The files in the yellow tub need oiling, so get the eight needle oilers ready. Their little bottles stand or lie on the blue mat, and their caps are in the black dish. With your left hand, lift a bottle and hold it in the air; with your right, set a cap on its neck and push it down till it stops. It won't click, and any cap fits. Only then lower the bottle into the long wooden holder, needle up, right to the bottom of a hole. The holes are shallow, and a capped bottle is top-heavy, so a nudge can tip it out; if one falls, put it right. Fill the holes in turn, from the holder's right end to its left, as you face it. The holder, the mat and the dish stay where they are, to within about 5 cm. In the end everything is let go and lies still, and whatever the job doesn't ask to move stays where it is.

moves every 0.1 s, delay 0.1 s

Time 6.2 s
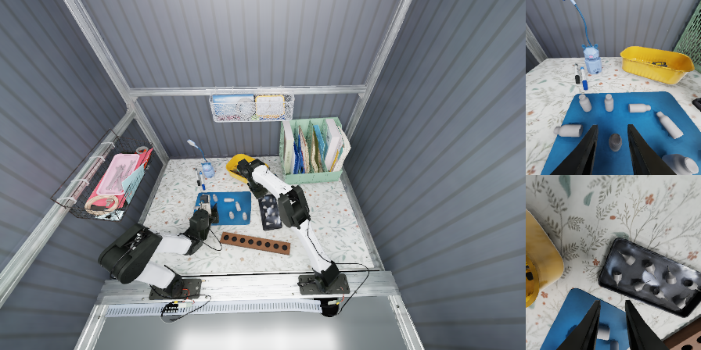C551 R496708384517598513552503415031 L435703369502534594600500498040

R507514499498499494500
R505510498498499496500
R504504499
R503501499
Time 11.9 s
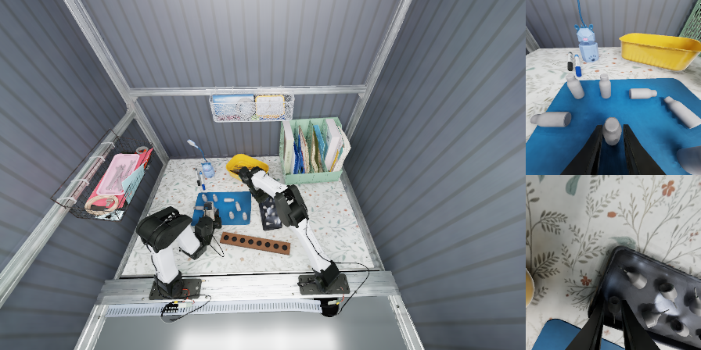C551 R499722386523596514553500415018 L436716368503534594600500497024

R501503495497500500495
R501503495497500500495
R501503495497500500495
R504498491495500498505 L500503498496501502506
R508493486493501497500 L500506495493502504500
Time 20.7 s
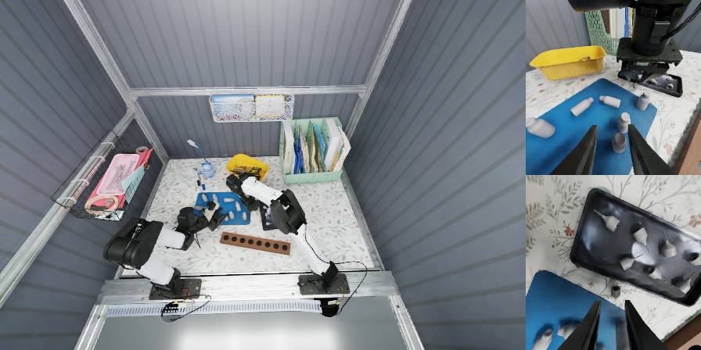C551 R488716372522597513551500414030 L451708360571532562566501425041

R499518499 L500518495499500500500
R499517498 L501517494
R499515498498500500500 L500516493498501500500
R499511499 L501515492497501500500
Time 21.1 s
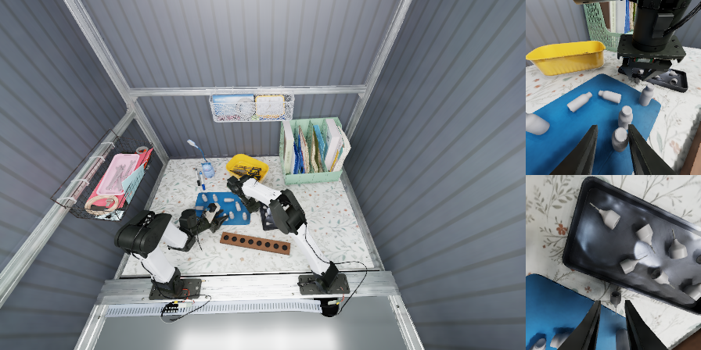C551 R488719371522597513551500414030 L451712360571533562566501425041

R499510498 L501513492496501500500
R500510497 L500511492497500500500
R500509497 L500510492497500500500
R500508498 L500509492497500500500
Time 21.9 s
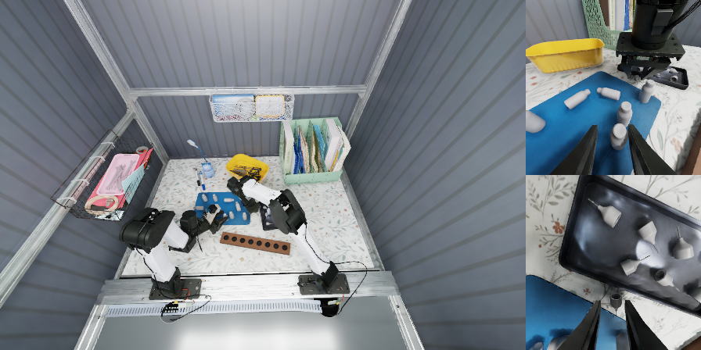C551 R488721371522597513551500414030 L451714360571533562565501424041

R500506499 L500506496
R501506499 L500502499
R501505499
R501505499
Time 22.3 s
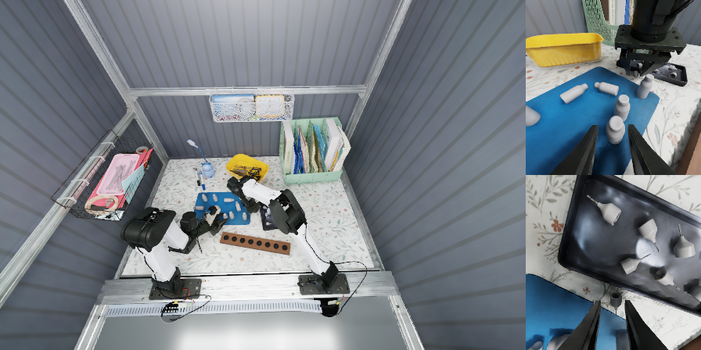C551 R488721371521597513551500414030 L451716358571535561566499425041

R501505499
R501504500
R501502500
hold
hold
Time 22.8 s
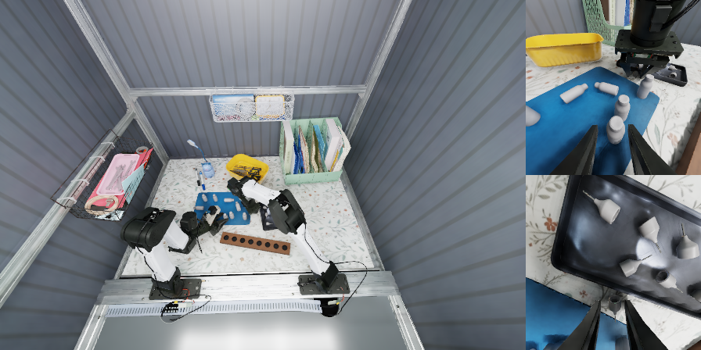C551 R488722371522597512551499414030 L451716358571535561566499425041

hold
R500499500500500500479 L500500500501500500474
R500499500500500500479 L500500500501500500474
R500498500500500500488 L500499500501500500486
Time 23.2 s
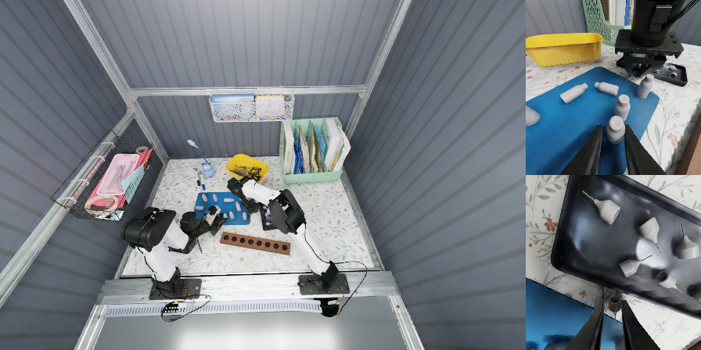C551 R488722371522597512551499414018 L451716358571535561566499425025

R500499500500500500495
R499499500500500500495
R500499500500500500495
R501492494496500500504 L500499500500500501506
R502486487492499499500
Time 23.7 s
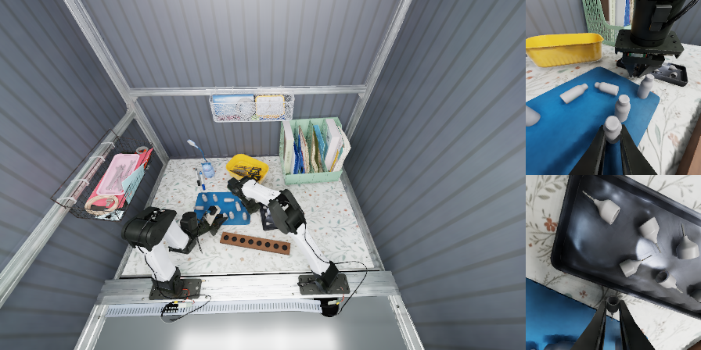C551 R488722371522597511551499414015 L451716358571534561566499425020

R493469481485499508500 L499501499497499501500
R484457475479498517500 L497503498494498502500
R476449471475497529500 L498489493497496501500
R471446466473495537500 L499476489500494501500
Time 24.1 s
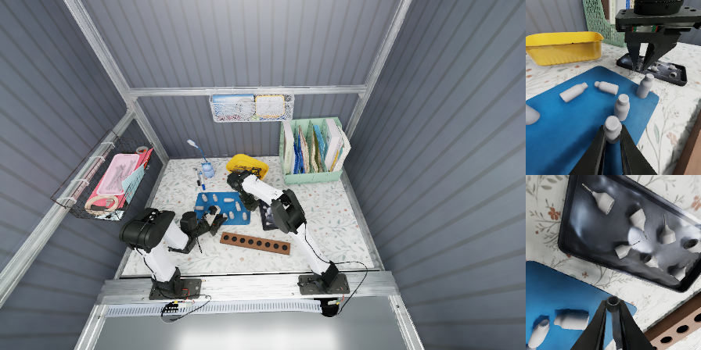C551 R485713368512599500551494414015 L451716358571536561566498425019

R472443459475495541500 L517469480505496497500
R471434456479495545500 L533470475508498494500
R475433453483495543500 L551487481503500494500
R477438456486495542500 L559492494501500495500
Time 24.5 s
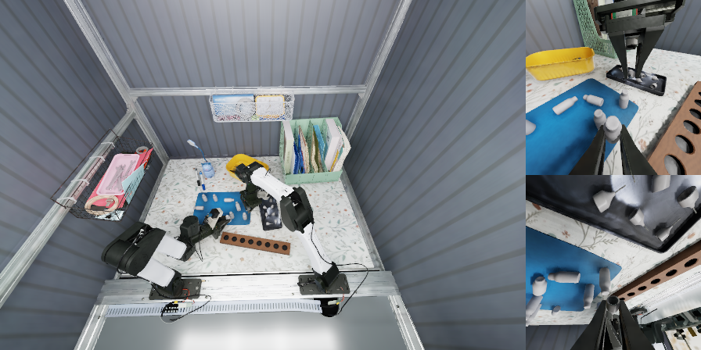C551 R480701357479594475554490417015 L460707349573530561564501423019

R485459466491496533500 L558490508501499496500
R492477474494497525500 L554486515501499497500
R496489486498498515500 L537482514503498496500
R498494494501498508500 L522486510501499498500
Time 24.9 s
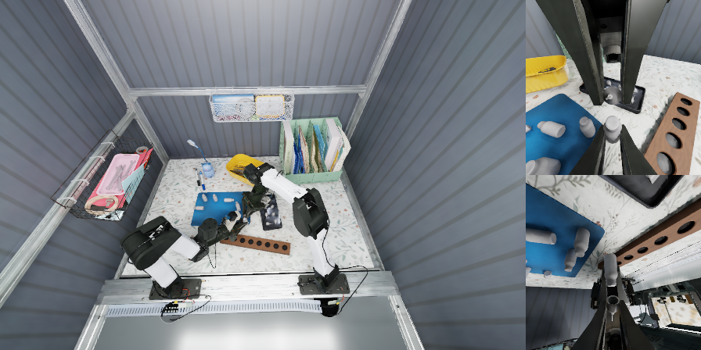C551 R479693346457582463557493418015 L480704347579526555557500418019

R497491499504498506500 L508496507
R497489499504498505500 L504499506
R498489499503499505500 L502498506
R498488499503499505500 L502497506
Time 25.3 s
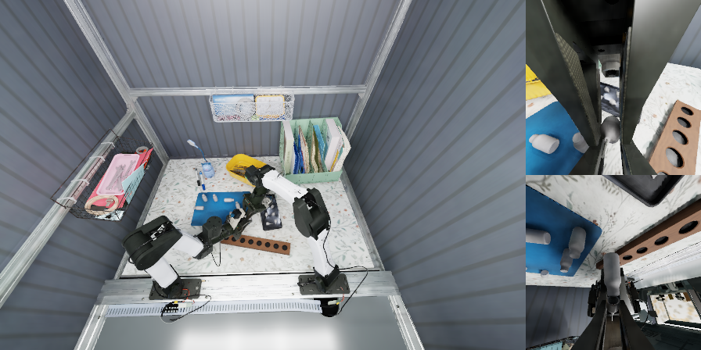C551 R479694346455581462558494419015 L483703348579526555557500418019

R498488499503499505500 L502496506
R498488499503499505500 L502496505
R498489499503499505500 L501496505
R498492499502499504500 L500498503
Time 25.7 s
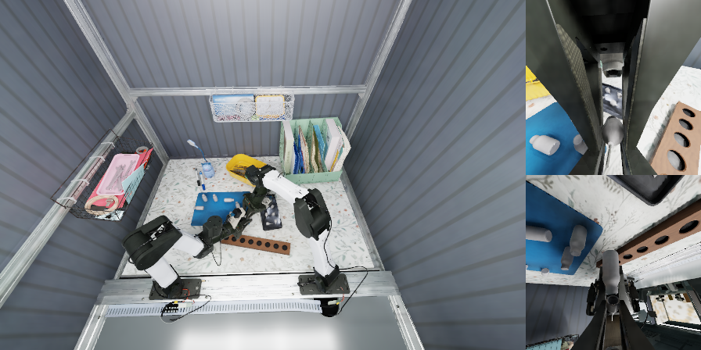C551 R479692346454581463558496419015 L484702349579526556558500419019

R498496500
hold
hold
hold
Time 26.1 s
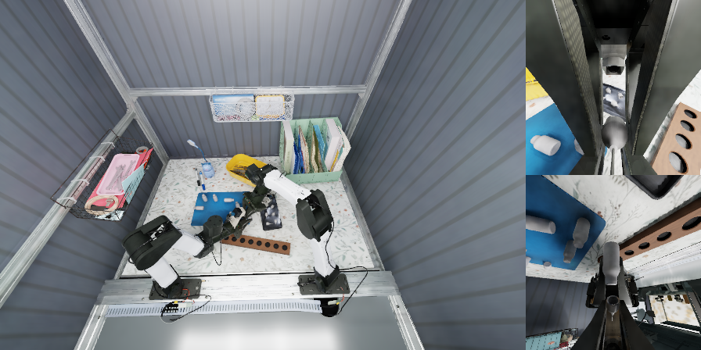C551 R478690345452580464559499419015 L484702349578526557559500419019

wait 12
R500503500 L500500500
R499504501499500500500 L500501500
R499505501 L500500499
R499506501498500500500 L500499499
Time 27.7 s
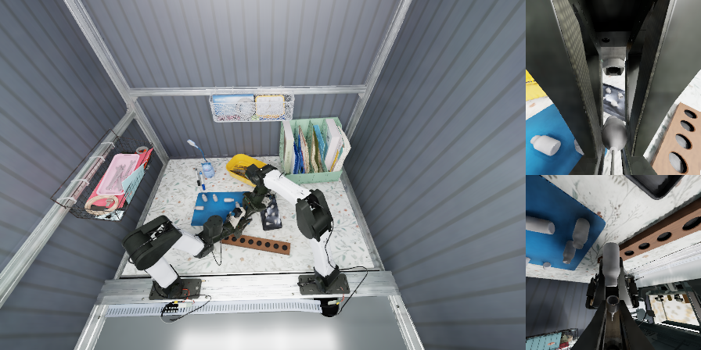C551 R478691345452580463559498419015 L484702349578526557559500419019

R499504501
R500502500
hold
hold
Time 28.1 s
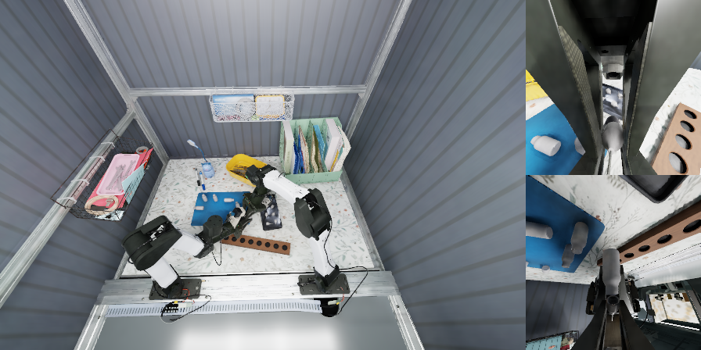C551 R478693346453580462559497419015 L484702349578526557559500419019

hold
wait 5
R503502502502500498500
R506505505504500495500
R510508507506500492500
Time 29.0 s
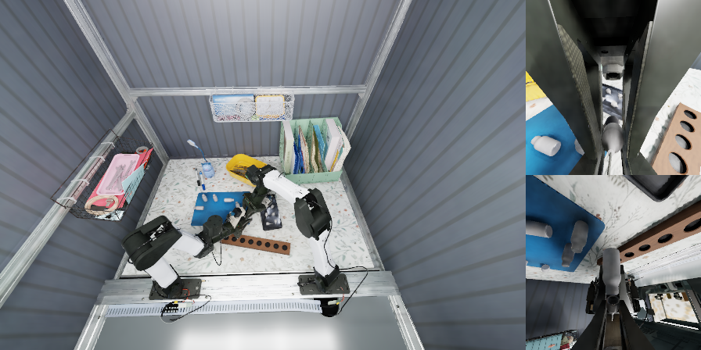C551 R478692346452579462559497419015 L484702349578526557559500419019

R513511510507500490500
R513511510508500490500
R513510510508500490500
R512508509506500491500
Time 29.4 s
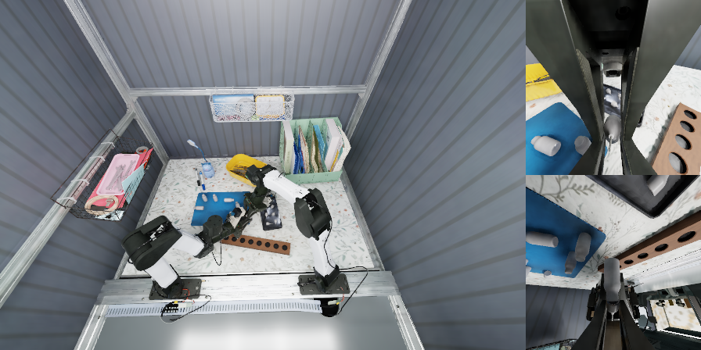C551 R480694347457583465559497419015 L484702349578526557559500419019

R512508509507500491500
R512508509504500495500
R512508509501501499500
R511508508495501507500
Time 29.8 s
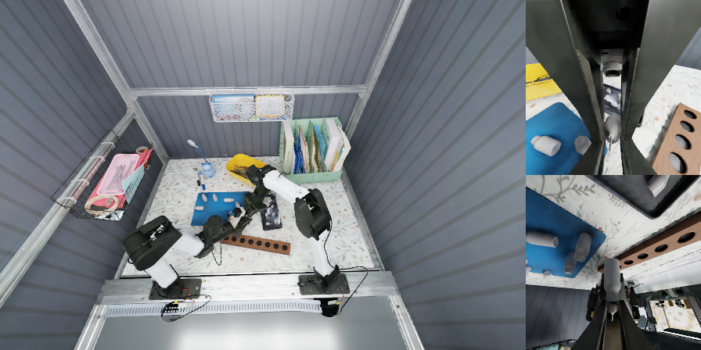C551 R480694347457583466560498420015 L484702349578526557559500419019

R511508508490501514500
R509509507486501519500
R508510506484500521500 L500503499
R506511504484500521500 L500503499
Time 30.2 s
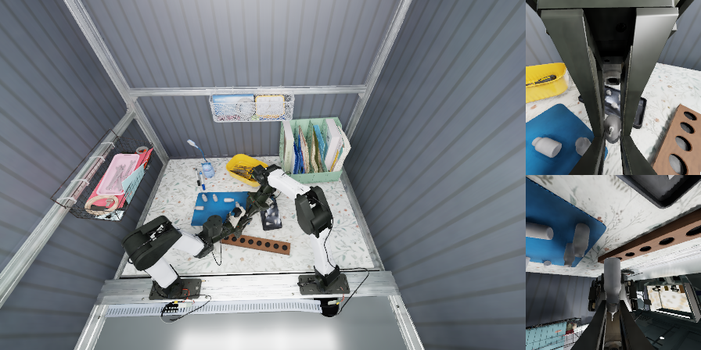C551 R481693348442569456559499420015 L484701350578525557559500419019

R504511503485500521500 L500503499
R504510502488500518500
R503509500490500515500
R503509500493499510500 L501498500
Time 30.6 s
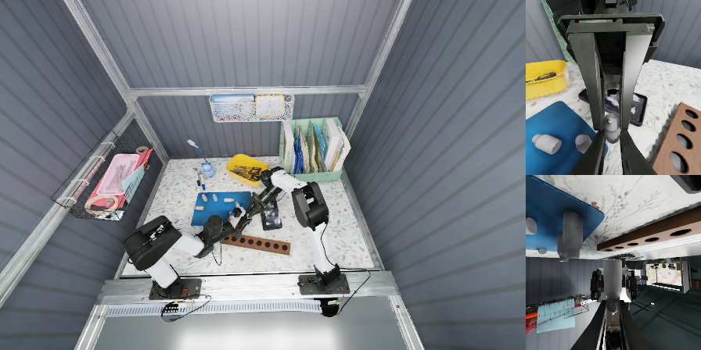C551 R481694348429547447559498419015 L483702349578527557559500419019

R503509500495499507500 L501497500
R503508500497499503500 L501497500
R502505500 L502497500
R502503500 L502496500
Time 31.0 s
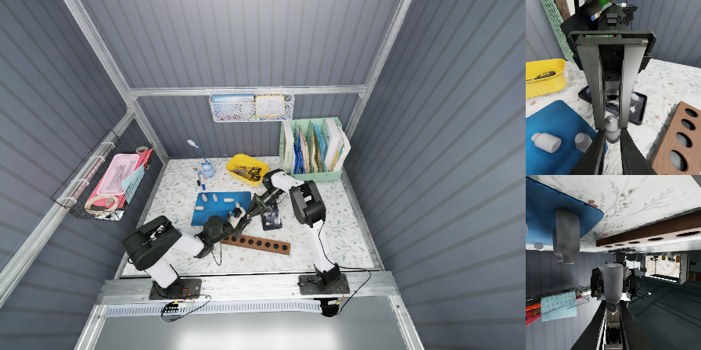C551 R481696348426538445560499420015 L483703349578527557559500419019

R502504500 L502496500
R502504500 L501496501
R502504500 L501497501
R502504500 L501497501
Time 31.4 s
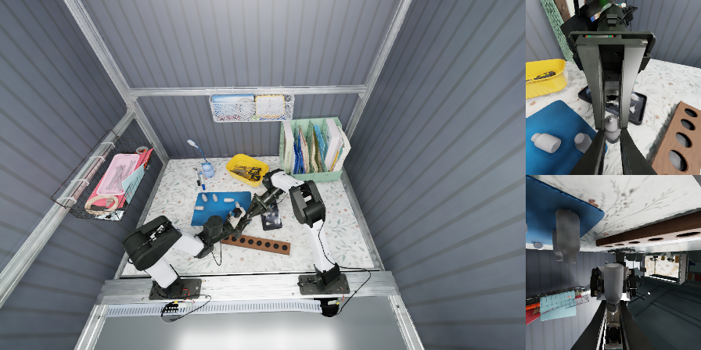C551 R481696348426538444560500420015 L483703349578527557559500419019

R502504500 L501497501
R502504500 L501497501
R502504500 L501497501
R501503501 L501497501
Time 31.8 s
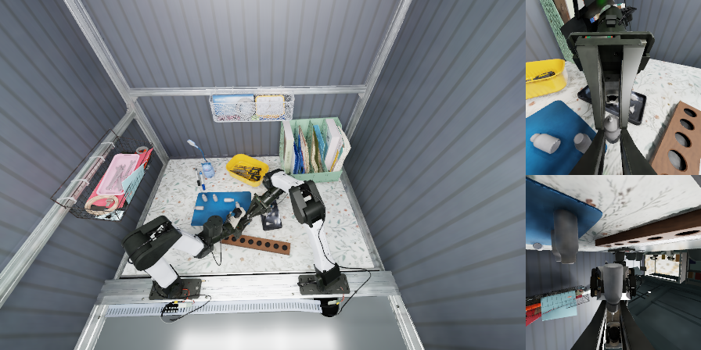C551 R481696348426537444560498420015 L483703349578527556559499419019

R501504500 L501497501
R501503501 L501497501
R501503501 L501497501
R501503500 L501497501
R501503500 L501497501
R501503501 L501497501
R501502501 L500497502
R501502501 L500497501
R501502500 L501497501
R501502500 L501497501
R501502500 L500497501
R501502500 L500498501
R501502500 L501498501
R501502500 L501498501
R501502500501500500514 L501497501
R501502500501500500513 L501497501
R500501500500500500509
R496497495
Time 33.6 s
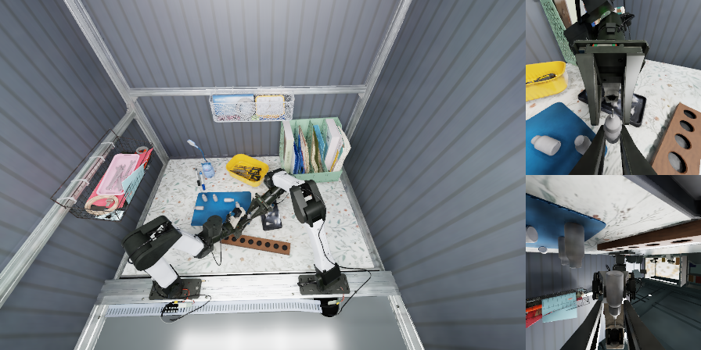C551 R483698350426541446559500419027 L484701349578525557559500419019

R493493491496500502500 L499505500
R492491491497500503500 L499505500
R499490491497498500500 L499505500
R505488491498496498500 L499503501
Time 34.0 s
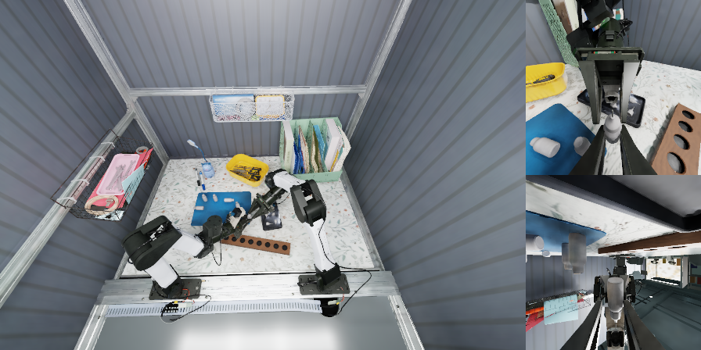C551 R484700350427541446559499419027 L484701349579525556558500418019

R515490496505490490500 L499502502
R523495502514485483500 L498503502
R527502512524482477500 L495511503494493504500
R530510517530481473500 L492521503489489507500
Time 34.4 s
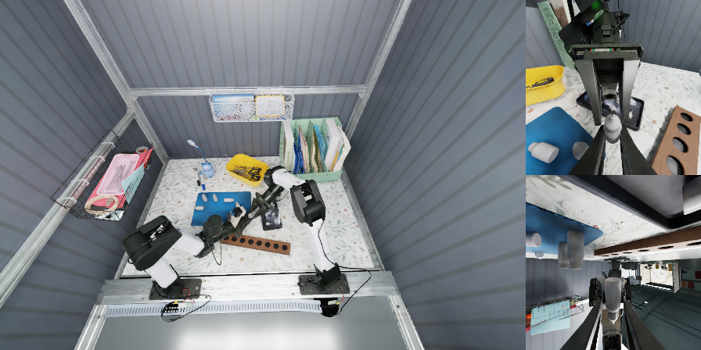C551 R486698350436552444566500425027 L485700349580523556558500418019

R534514525534482471500 L497527497482482509500
R536513531537483472500 L504531490477477511500
R539509541540486473500 L511529479476473512500
R540503549543487474500 L511528476476468514500
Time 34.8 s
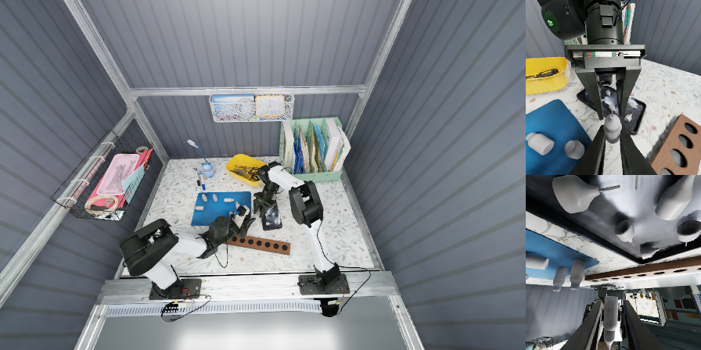C551 R493706354464580452579499439027 L489700348572531563567494426019

R540495555545489475500 L508527474480464514500
R541492556545491475500 L504527475485462515500
R538492554544494477500 L504526475493461514500
R534491553543496478500 L504528475499461515500
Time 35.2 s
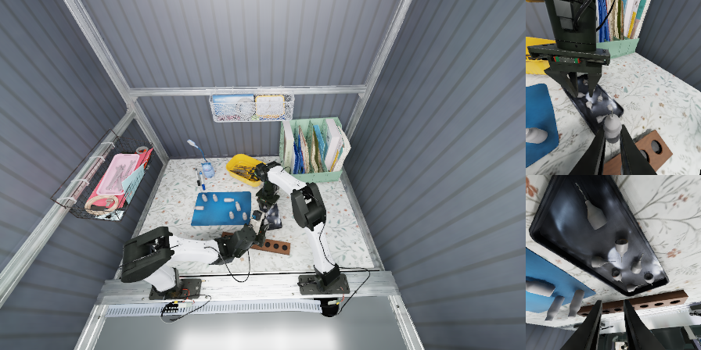C551 R503710365491598481586498449027 L504696337556541572582484446019

R526492544536497483500 L509527473507465513500
R517491537530498488500 L514522473514470510500
R511492524519499495500 L514526475516477508500
R507491514511500499500 L513531478515483507500
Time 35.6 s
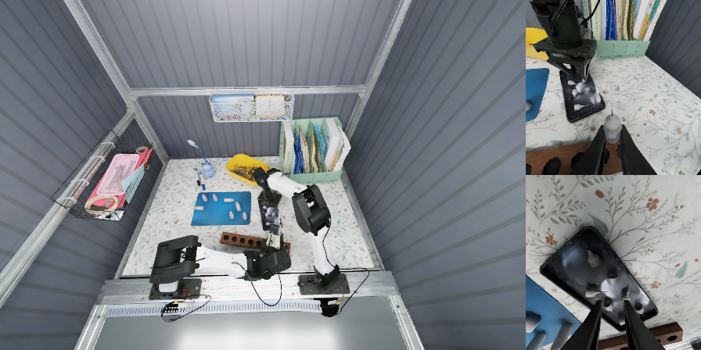C551 R509714371509599506588494454027 L520698326536538585593485467019

R505486513509501501500 L501534487509490509500
R504482513508501502500 L493534495505495511500
R504481513508501502500 L485526502503496512500
R504480513508501502500 L485521504503497511500
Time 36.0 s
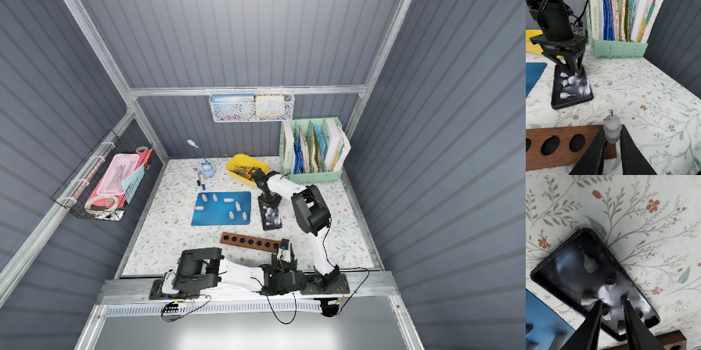C551 R510716371511599507588494454027 L526704319531532589595486472019

R504480513508501501500 L485519504503497511500
R504480513508501501500 L485519504502497511500
R504482512507501501500 L484520504502497512500
R503488509505500501500 L484520504502497512500
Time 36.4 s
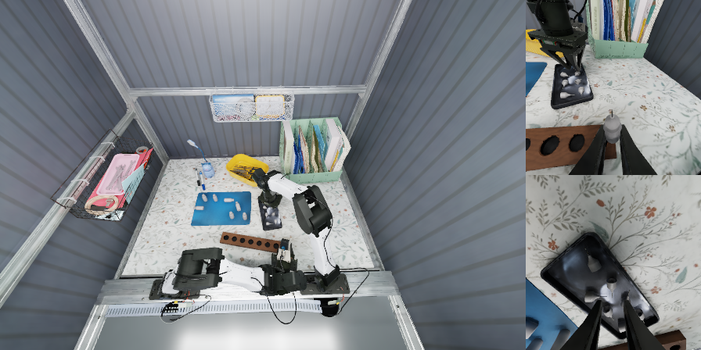C551 R510713372510599511589496454027 L526704319531532590595486472019

R502495506 L486518504502497511500
R502500504 L488513503502498508500
R501501502 L492507502501499505500
L495502501
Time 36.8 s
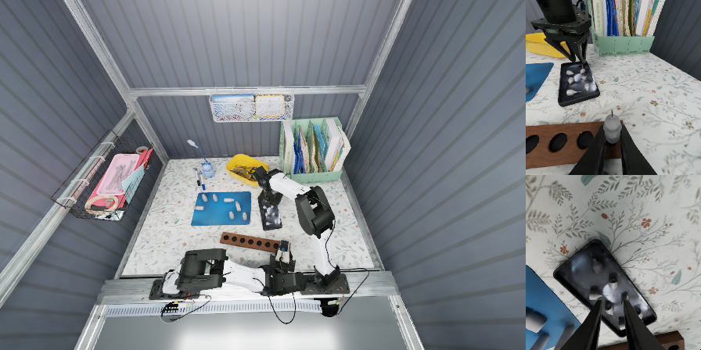C551 R511711374509599514589498454027 L524709320526533591596494474019

L497502501
L497501500
hold
hold
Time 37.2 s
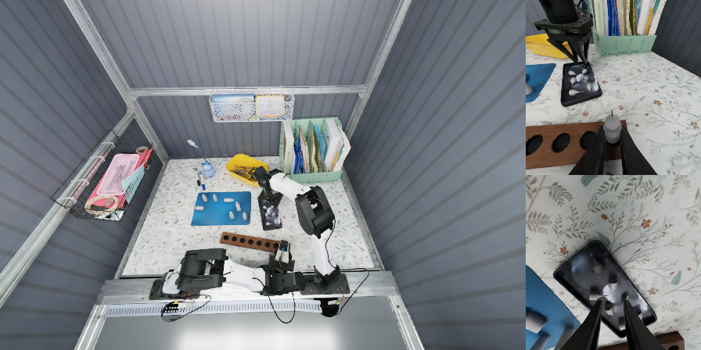C551 R511711374509599515589498454027 L523709320525533591597496475019

L501498500
L501497500
L501497500
L501498500
L502497500
L502497500
L502497500
L502498500
L501498500
L501498500
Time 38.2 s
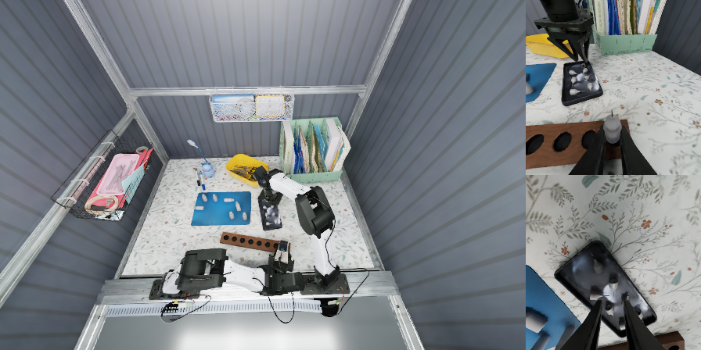C551 R511711374509598515589499454027 L522710320525533591597496475019

L501498500
hold
L502501499
L503504499500500501500
L503504499
L503504499
L503504499
L503504499
L503505499
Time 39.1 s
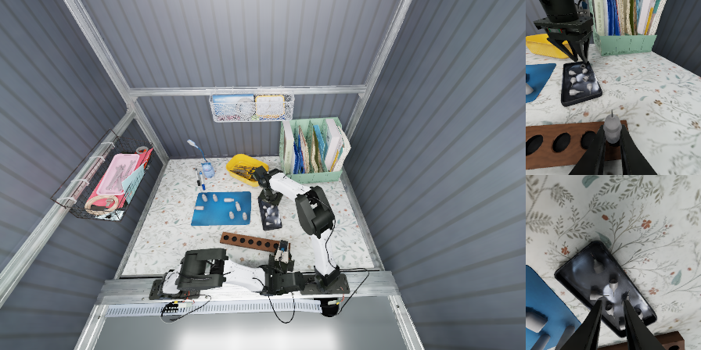C551 R511711374509598515589499454027 L523709320526533591597495475019

L501506499
L499507499
L498505499
L499502499
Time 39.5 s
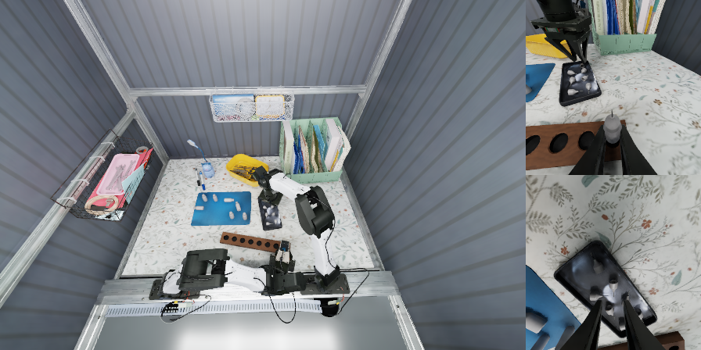C551 R511711374509598515589499454027 L523710320525533591597497474019

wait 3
L501501499
L501501499
L501502499
L501502500
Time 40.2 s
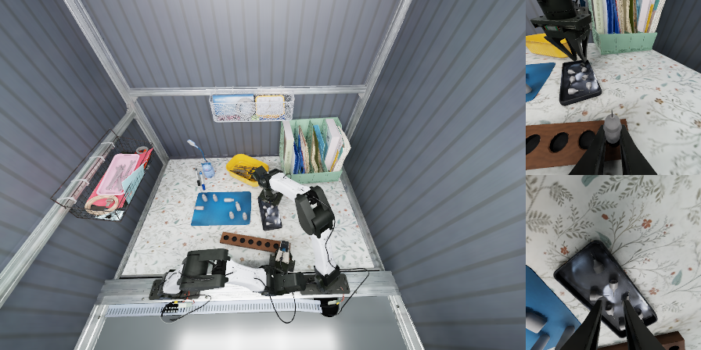C551 R511711374509599514589499454027 L523711320525533591597497475019

L501504500500500501500
L500506500
L501507500500500502500
L501508500
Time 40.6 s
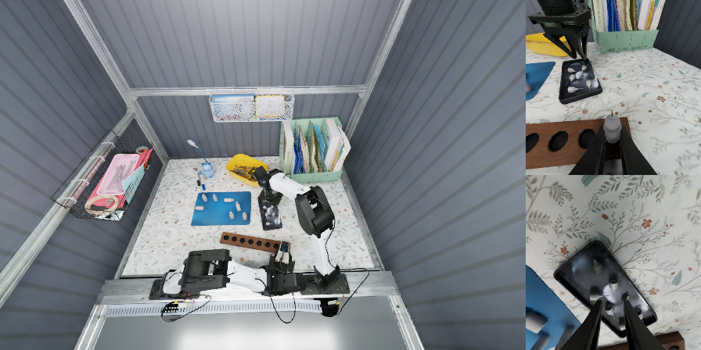C551 R511711374509599514589499454027 L523712320524534591597499475019

L501509500500500502500
L500510499
L500511499
L501511499498501503500
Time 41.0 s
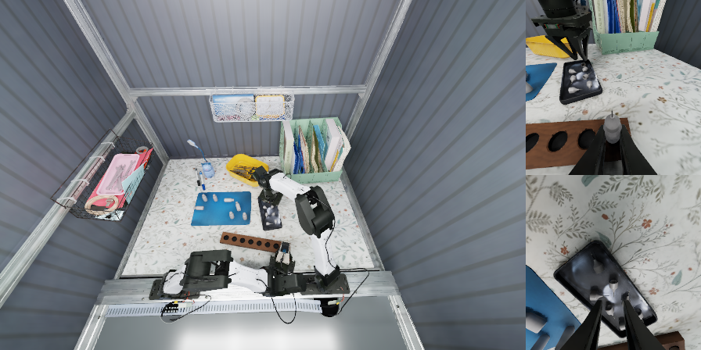C551 R511711374509599514589499454027 L523712320523532592597499476019

L501511498498501503500
L501511498498502503500
L499510498498502503500
L499509499498502502500
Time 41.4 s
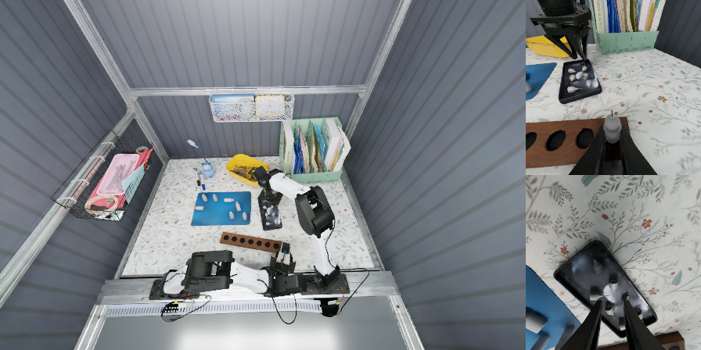C551 R511711374509599514589499454027 L523714320523532592597500476019

L499505499
L499503500
L499502500
L499502500
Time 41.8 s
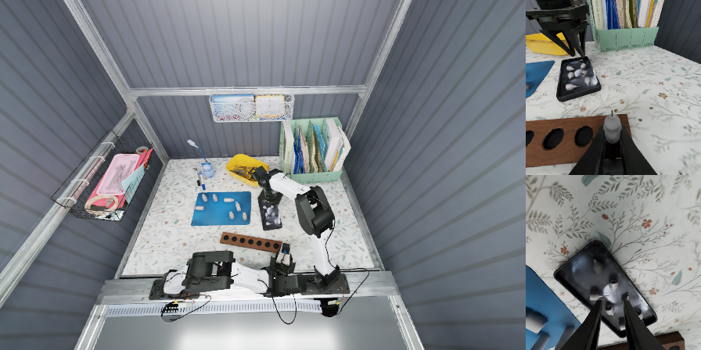C551 R511711374509599514589499454027 L523715320523533591597501475019

L499502500
L499502500
L499502500
L499502500
